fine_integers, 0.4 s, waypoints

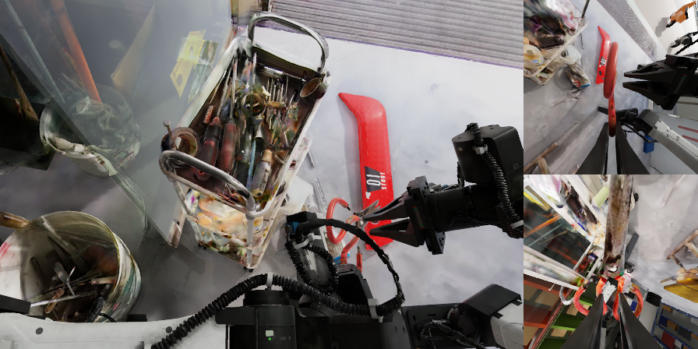R 154 -104 487, 5 77 -63, -82 -33 -47, 20. L 78 -35 519, 52 -50 -69, 2 -80 60, 9. Camera 0 106 1044, 41 -6 -91, -6 -100 4
15441,-10425,48664,-20267,10843,4564,2016,7783,-3525,51920,24235,2505,6719,903

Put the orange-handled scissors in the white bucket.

17680,-13358,39401,-23691,5252,2859,2147,1819,4950,50029,26219,4547,1527,0
